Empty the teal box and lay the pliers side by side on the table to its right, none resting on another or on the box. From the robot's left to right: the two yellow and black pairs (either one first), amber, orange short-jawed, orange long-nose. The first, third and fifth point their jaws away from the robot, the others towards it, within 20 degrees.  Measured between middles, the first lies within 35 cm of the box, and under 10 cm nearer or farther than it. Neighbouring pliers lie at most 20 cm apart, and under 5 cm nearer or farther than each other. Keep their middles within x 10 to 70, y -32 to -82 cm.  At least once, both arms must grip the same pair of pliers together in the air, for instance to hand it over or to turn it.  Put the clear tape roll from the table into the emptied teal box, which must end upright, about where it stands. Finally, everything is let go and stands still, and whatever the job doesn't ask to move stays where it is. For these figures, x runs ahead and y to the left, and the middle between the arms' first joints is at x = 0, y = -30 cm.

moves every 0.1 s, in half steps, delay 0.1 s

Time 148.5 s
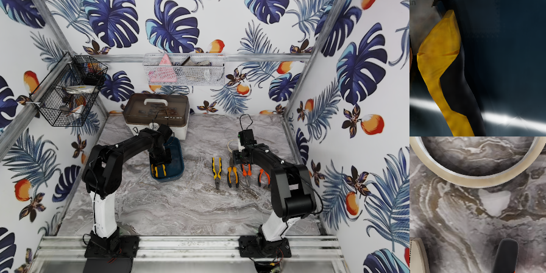C552 R547706376497591542600499509055 L449713371499600503597500524032

R479476546520494502500 L497522490
R481476544518496503500 L495524488
R479478542518496503500 L495526488
R479480538516496503500 L495524488
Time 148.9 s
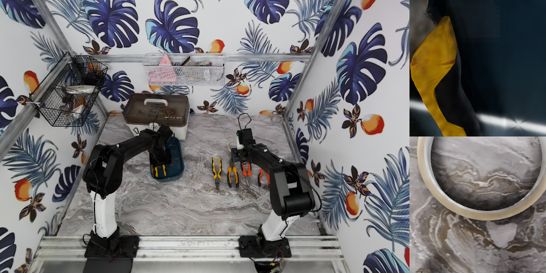C552 R545705381496588548599499511055 L449715372500600504597499524032

R479478538516496503476 L495518492
R481478536514496503476 L496514494496500504500
R484480531512496503487 L496512494
R486480527510496501500 L496510494
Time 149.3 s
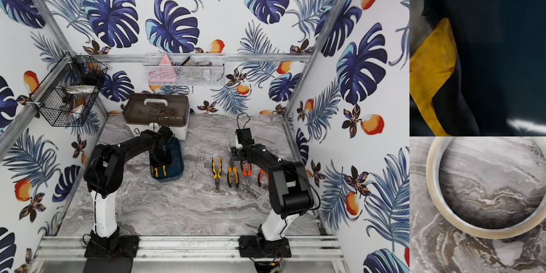C552 R544705383495586551599499511032 L449716372499600503597500524032

R486480525510496501500 L496504496
R486480523510498503500 L496502496
R488480523510498503500 L498502496
R488482521508498503500 L496502496
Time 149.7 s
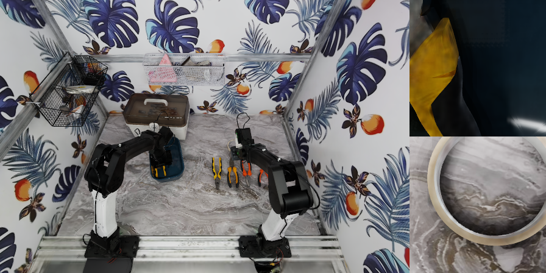C552 R543705384495585552599498512032 L449717371499600502597500524032

R489484517506498502500 L496502496
R491488511 L498502496
R494496504 L498502496
L498502496
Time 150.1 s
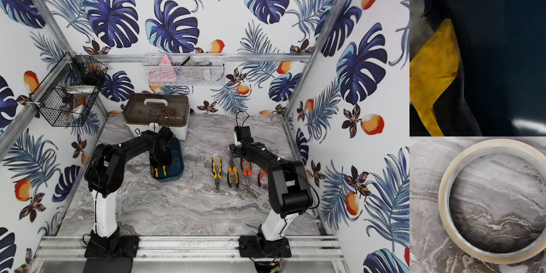C552 R542702386494583555599499513032 L449717371498600502597501524032

L498502496
L498502496
L498502496
L498502496
L498502496
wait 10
L498500496500500500469
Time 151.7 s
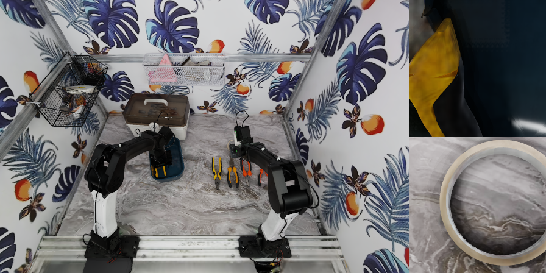C552 R542702386494583555599499513032 L449717371498600503597501524032

L498500498500500500469
L498500498500500500488
L500500500500502500488
L500502500500502500488
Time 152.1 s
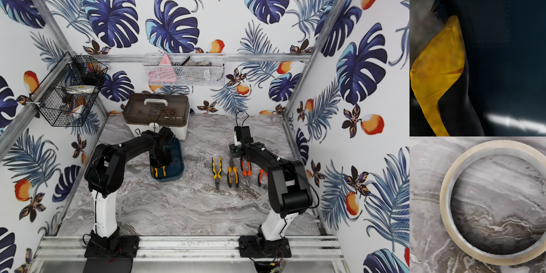C552 R542702386494583555599499513032 L449717371498600502597502525014

L500500500
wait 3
L500496500
L500492500
L500486500498502504490
L502482500498502506490
L502474502497502510490
L506468506499500512490
L509468511501498508490
L509470515504498504490
